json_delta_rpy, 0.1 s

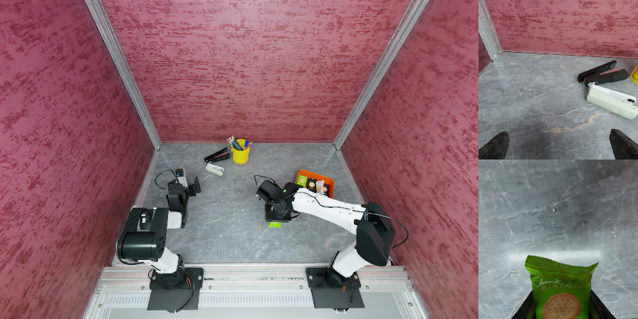R 211 -89 95, 13 -1 -99, -5 -100 0, 41. L 397 315 115, 96 5 -28, 7 -100 5, 92. Camera -131 74 893, 64 -1 -77, -1 -100 1

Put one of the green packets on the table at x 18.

{"right": {"position": {"x": -7.0, "y": 10.0, "z": -5.5}, "rotation": {"roll": 0.0, "pitch": 0.0, "yaw": 0.9}, "grip": 0.42}}
